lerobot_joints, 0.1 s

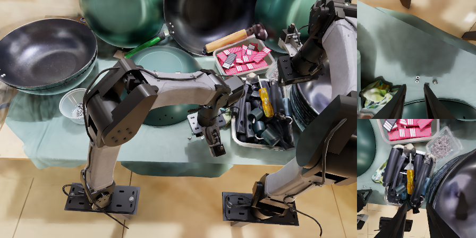R joints -12 89 88 -75 -1 -24, 316 -288 200, 23 -2 -97, 21 -97 7, 39. L joints -54 114 81 -56 1 104, 221 -66 35, 1 -1 -100, -37 93 -2, 36. Camera -123 -7 711, 50 4 -86, 6 -100 -1
{"right_j1.pos": -11.5, "right_j2.pos": 89.2, "right_j3.pos": 88.0, "right_j4.pos": -75.0, "right_j5.pos": -0.9, "right_j6.pos": -24.4, "right_grip.pos": 43, "left_j1.pos": -53.8, "left_j2.pos": 113.8, "left_j3.pos": 81.2, "left_j4.pos": -55.8, "left_j5.pos": 0.5, "left_j6.pos": 104.4, "left_grip.pos": 39}

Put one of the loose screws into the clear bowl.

{"right_j1.pos": -11.5, "right_j2.pos": 89.2, "right_j3.pos": 88.0, "right_j4.pos": -75.0, "right_j5.pos": -0.9, "right_j6.pos": -24.4, "right_grip.pos": 44, "left_j1.pos": -53.9, "left_j2.pos": 114.0, "left_j3.pos": 81.4, "left_j4.pos": -57.4, "left_j5.pos": 0.4, "left_j6.pos": 104.3, "left_grip.pos": 39}
